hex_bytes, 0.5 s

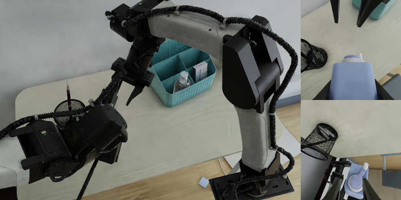R -70 585 375, -39 81 -43, 90 25 -35, 34. L -99 590 269, 18 81 56, 95 1 -31, 57. Camera 739, 1 85 53, 100 -1 0

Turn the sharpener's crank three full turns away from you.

8638E09C87EF7F87E8A368057FA7F7800800800D5D
